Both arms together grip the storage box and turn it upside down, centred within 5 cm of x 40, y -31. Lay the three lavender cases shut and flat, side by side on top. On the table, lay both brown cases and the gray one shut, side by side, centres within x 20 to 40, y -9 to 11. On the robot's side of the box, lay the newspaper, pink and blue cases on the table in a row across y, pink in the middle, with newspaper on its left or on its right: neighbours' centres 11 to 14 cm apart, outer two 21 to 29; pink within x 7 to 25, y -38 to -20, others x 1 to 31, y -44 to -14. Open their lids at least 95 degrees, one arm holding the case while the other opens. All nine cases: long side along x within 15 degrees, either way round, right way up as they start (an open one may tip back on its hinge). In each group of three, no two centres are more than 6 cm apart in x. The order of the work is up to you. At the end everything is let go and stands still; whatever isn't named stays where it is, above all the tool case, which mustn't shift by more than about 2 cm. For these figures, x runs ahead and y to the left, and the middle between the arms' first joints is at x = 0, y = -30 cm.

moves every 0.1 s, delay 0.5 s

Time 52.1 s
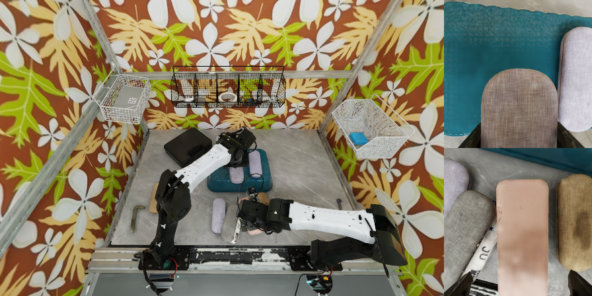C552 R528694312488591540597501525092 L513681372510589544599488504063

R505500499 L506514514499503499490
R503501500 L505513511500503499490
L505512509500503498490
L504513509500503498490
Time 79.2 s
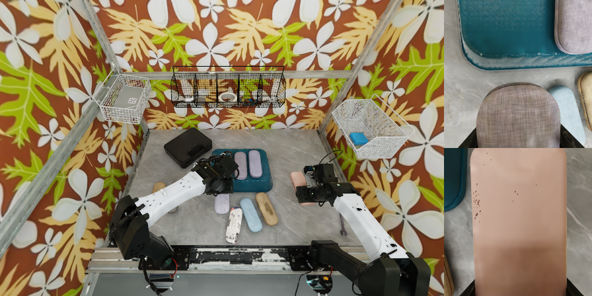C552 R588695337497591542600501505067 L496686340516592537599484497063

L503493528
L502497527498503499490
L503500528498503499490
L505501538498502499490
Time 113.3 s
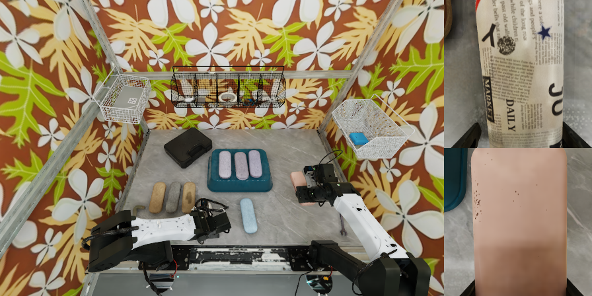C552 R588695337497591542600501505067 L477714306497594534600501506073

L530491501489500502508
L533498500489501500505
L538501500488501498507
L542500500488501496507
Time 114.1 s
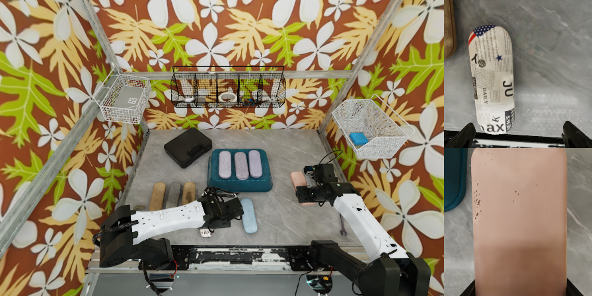C552 R588695337497591542600501505067 L488698310496595530600502507083

L548502502487500495500
L537502499488500496500
L531502495488501497500
L527500494489501498500
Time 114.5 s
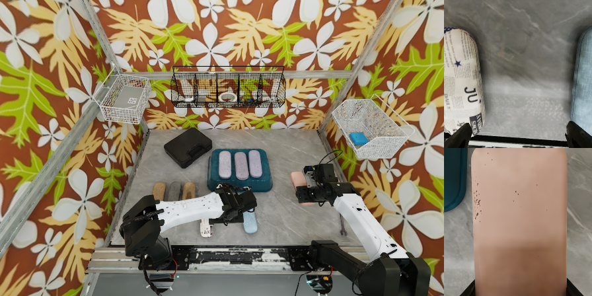C552 R588695337497591542600501505067 L499700313496597523600503508088

L529500495489501498500
L526502495490500498500
L520502493490500499500
L516500492491500499500
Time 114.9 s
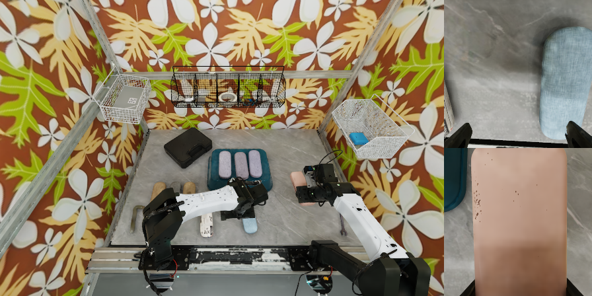C552 R588695337497591542600501505067 L511701317498599517600501509088

L514499492491500499500
L513499492492500499500
L513500492492500499500
L513501492492500499500
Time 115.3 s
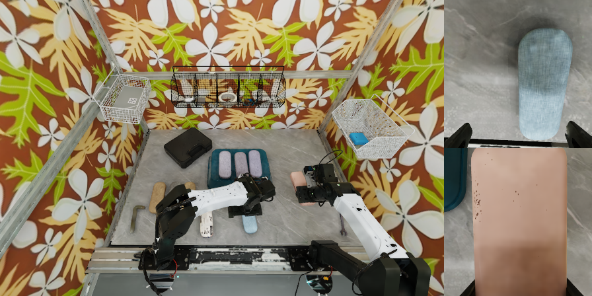C552 R588695337497591542600501505067 L518701318499599512600500508088

L513501491492500499500
L511500491493500499500
L508500491493500499500
L506499490494500499500
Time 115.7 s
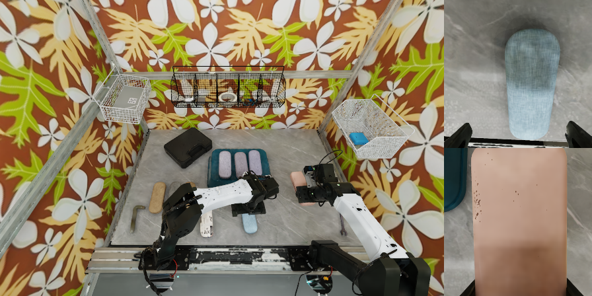C552 R588695337497591542600501505067 L522702319499600509600501509088

L505499490494500499500
L505500490494500498500
L506500490494500498500
L506500491494500498500
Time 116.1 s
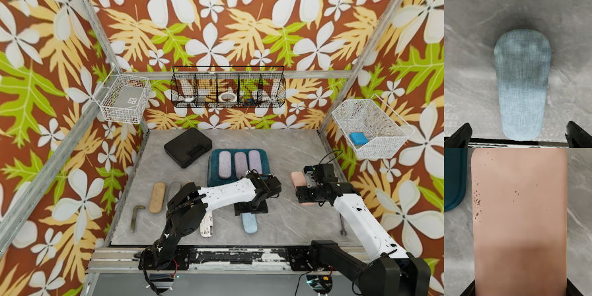C552 R588695337497591542600501505067 L524702320498600507600501509088

L506500491495500499500
L506500491495501499500
L506499491495501499500
L506499491495501499500
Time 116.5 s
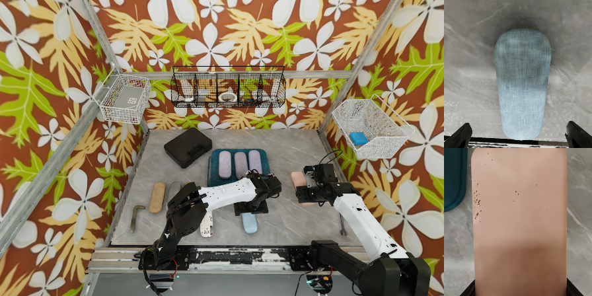C552 R588695337497591542600501505067 L524702320498600507600501509088

L506499491495500499500
L506500491495500498500
L506500491495501498500
L506500491495501499500
L506500491495501499500
L506500491495500499500
L506500491495500499500
L506500491495500499500
L506500491495500499500
L506500491495500499500
L505500492495500499500
L503500493496501499500
L502499494
L501499496
L501499497
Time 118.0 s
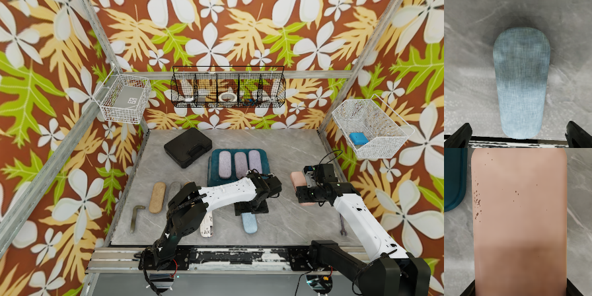C552 R588695337497591542600501505067 L525702319499600506600501509088

L501499497
L501499497
L501514497
L501528496500499500500
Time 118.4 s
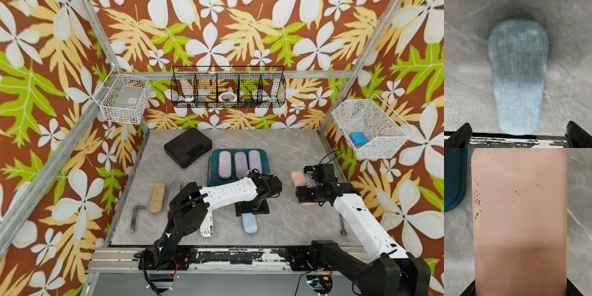C552 R588695337497591542600501505067 L525702318499600502600501509088

L500538496
L501542496
L504533499
L506525500501499497500
L507516501501499496493
L505513500501499497493
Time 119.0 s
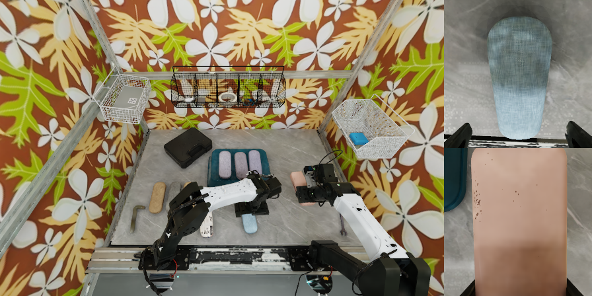C552 R588695337497591542600501505067 L525706318498600502600501509088

L503510498500500498480
L502509497500500499483
L501507497500500500475
L500507497500500500483
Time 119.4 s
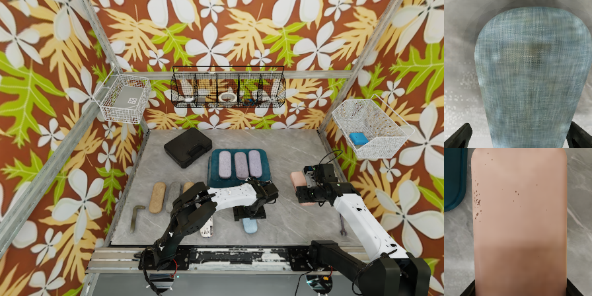C552 R588695337497591542600501505067 L524715317498600501600502509087

L499506497499499500490
L499506497499499500490
L499506496499500500490
L499501496
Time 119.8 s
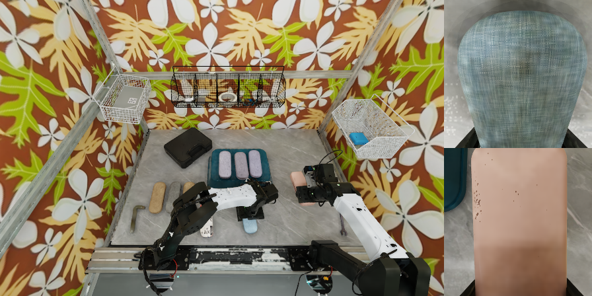C552 R588695337497591542600501505067 L525717318500600502600500509067

L499495496
L504483497
L509471498
L523466501
L531470502
L525483498
L518492494498499504490
L513495493498499505490
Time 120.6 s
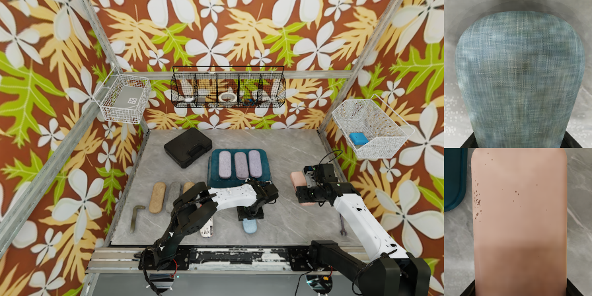C552 R588695337497591542600501505067 L526715318499600502600500509060

L509495495499512504490
L504496496499525502490
L497497495499546502490
L497497496500561501490
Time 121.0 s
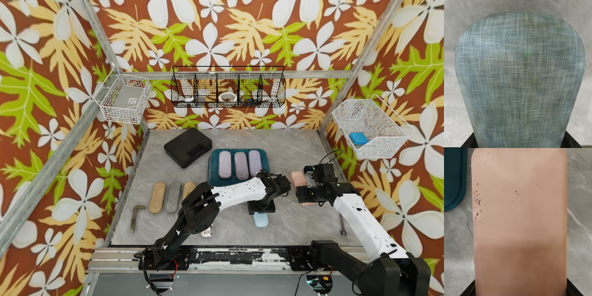C552 R588695337497591542600501505067 L537706321503600504600497509060

L500497497500572500490
L501497497500578500490
L501497497500580500490
L502497498500581499490
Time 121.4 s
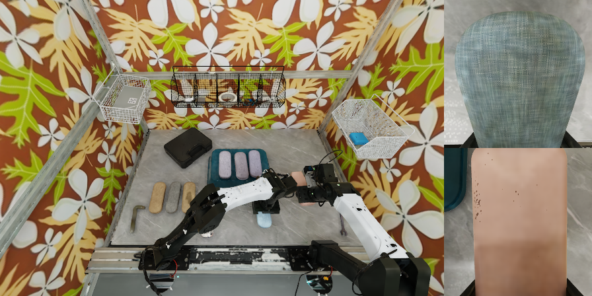C552 R588695337497591542600501505067 L540705320500600502600500496060

L503497499500582499490
L503497499500583498490
L504497499500583498490
L504498499500583498490
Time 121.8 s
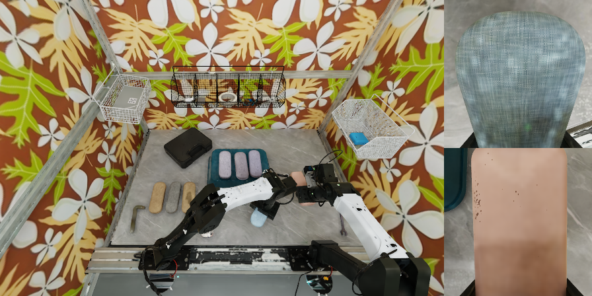C552 R588695337497591542600501505067 L539705321500600501578500437060

L504497499500583498490
L504497499500583498490
L504497499500583498490
L504497498500583498490
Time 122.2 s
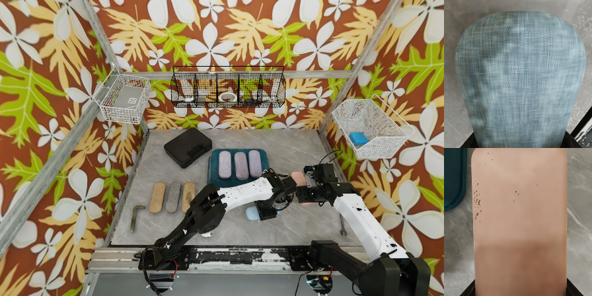C552 R588695337497591542600501505067 L539705321501600499522499402060

L504497498500574498490
L504497498500565498490
L504506498500544498490
L504514498500527498490
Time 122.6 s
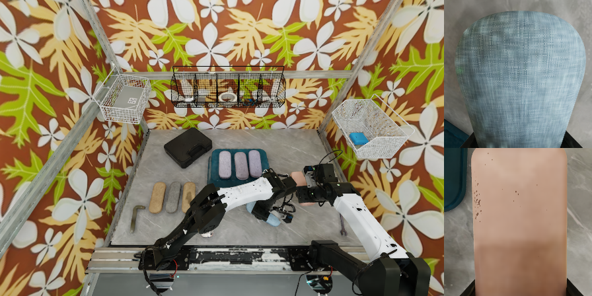C552 R588695337497591542600501505067 L540705322500600497439498421060

L504514498500515498490
L504516497500508499490
L505515498500505498490
L504517497500503498490
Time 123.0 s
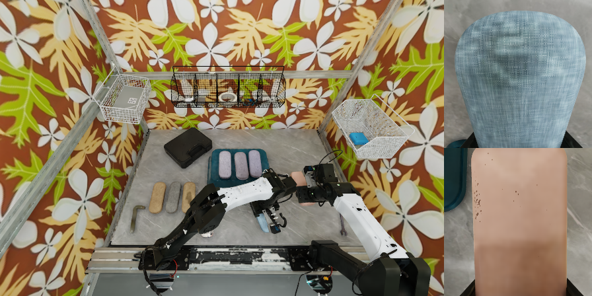C552 R588695337497591542600501505067 L541705322498600497403497476060

L502518496
L503516497
L504514497
L504512497
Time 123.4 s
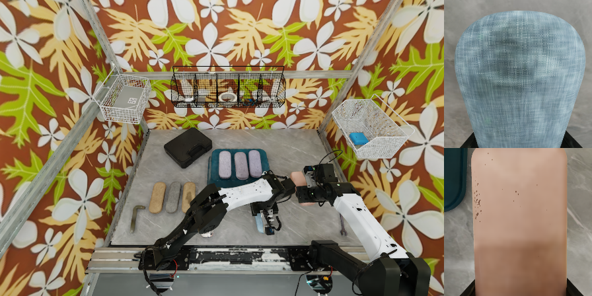C552 R588695337497591542600501505067 L541708322498600497400498491060

L503512497
L503512497
L502510496
L501507496
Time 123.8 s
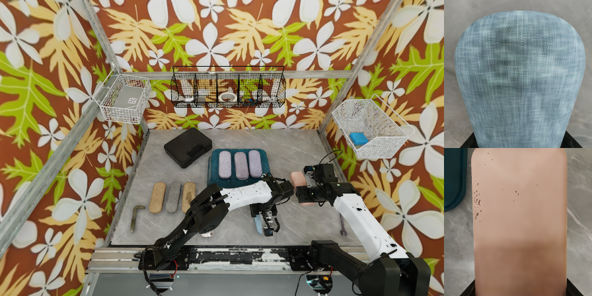C552 R588695337497591542600501505067 L541713322498600498400498492060

L501505496
L501504496
L501504496
L501504496
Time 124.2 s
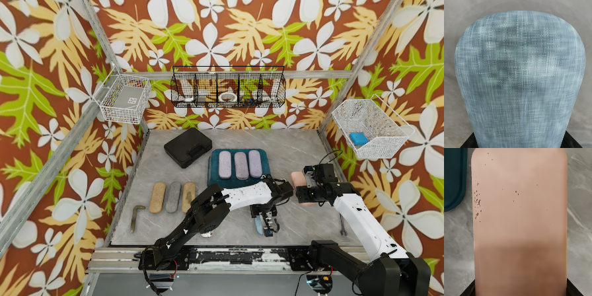C552 R588695337497591542600501505067 L542715322499600498400499492060

L501504496
L501504496
L501504496
L501504496
L500503496
L500503496
L501501497
L501500498
L501500498
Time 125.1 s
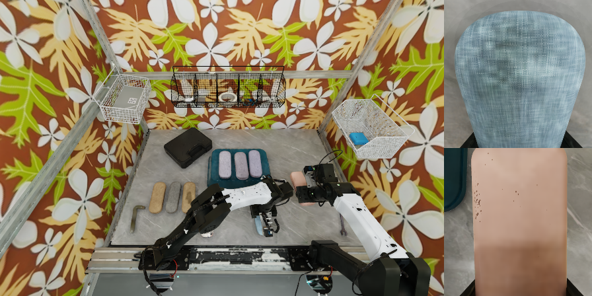C552 R588695337497591542600501505067 L542716322499600498400499493060

L501500498
L501500498
L501500498
L501500498
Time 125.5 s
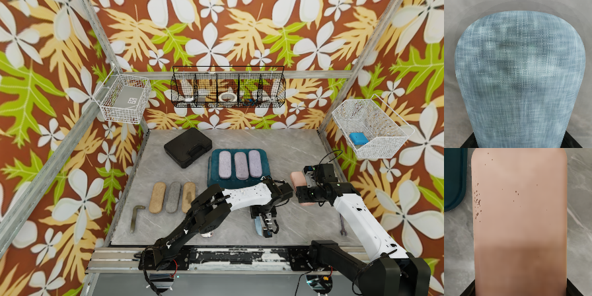C552 R588695337497591542600501505067 L542717321499600498400499494060

L501500498
L501500498
L501500498
hold
L500500499499500500514
hold
L500497500500500500512
L499495500
L499484501500500501506
L499472501500500501506
L499458502
